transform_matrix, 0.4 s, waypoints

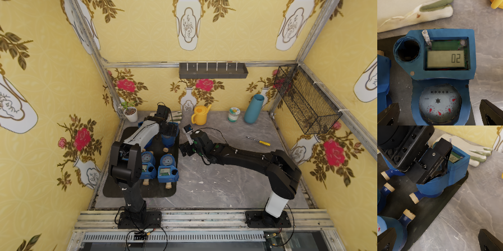R 341 83 174, 64 54 -55, 61 -79 -6, 87. L 449 202 139, 48 -7 -87, -17 -99 -1, 88. Camera -138 65 883, 65 1 -76, 0 -100 -1
right matrix: 0.469 0.612 0.637 0.341 0.300 -0.789 0.536 0.083 0.831 -0.060 -0.553 0.174; gripper: 0.087
left matrix: 0.859 -0.167 0.484 0.449 -0.153 -0.986 -0.069 0.202 0.489 -0.015 -0.872 0.139; gripper: 0.088

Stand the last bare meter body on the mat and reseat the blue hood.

right matrix: 0.474 0.605 0.639 0.341 0.299 -0.794 0.530 0.083 0.828 -0.060 -0.558 0.174; gripper: 0.088
left matrix: 0.847 -0.166 0.506 0.451 -0.151 -0.986 -0.072 0.200 0.511 -0.015 -0.860 0.145
